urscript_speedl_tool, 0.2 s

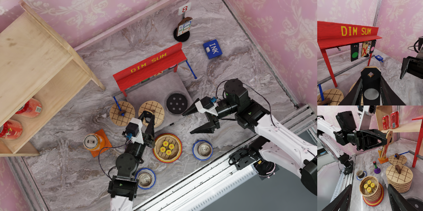R 106 920 108, -91 16 -38, -32 30 90, 69. L -36 886 121, 34 12 93, 93 -20 -32, 33. Camera 1144, 0 98 18, 100 0 0

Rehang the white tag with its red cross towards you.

speedl(in_tool([0.011, 0.000, 0.100, 0.14, 0.07, -0.02]), a=5) # right
rq_move(70) # right
speedl(in_tool([-0.024, 0.095, -0.036, -1.23, -0.03, -0.11]), a=5) # left
rq_move(197) # left
